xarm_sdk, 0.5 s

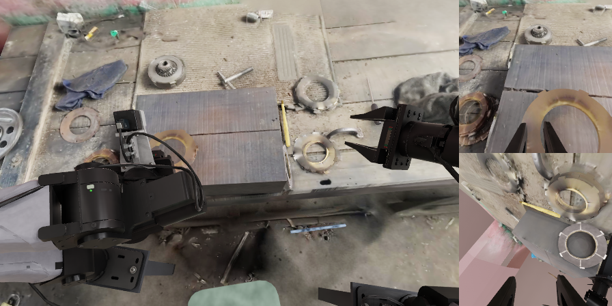R 293 -173 152, 43 66 -62, -85 6 -53, 46. L 205 201 147, 78 24 -58, 27 -96 -4, 19. Camera 24 2 597, 40 11 -91, 14 -99 -5
right.set_servo_cartesian([292.6, -172.6, 151.9, -139.3, 35.5, -67.5])
right.set_gripper_position(424)
left.set_servo_cartesian([205.2, 201.3, 147.2, -176.3, -54.8, 12.9])
left.set_gripper_position(175)

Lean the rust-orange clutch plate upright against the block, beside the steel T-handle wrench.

right.set_servo_cartesian([292.8, -172.4, 152.2, -139.3, 35.5, -67.4])
left.set_servo_cartesian([246.9, 199.1, 163.8, -178.4, -44.3, 12.6])
left.set_gripper_position(119)
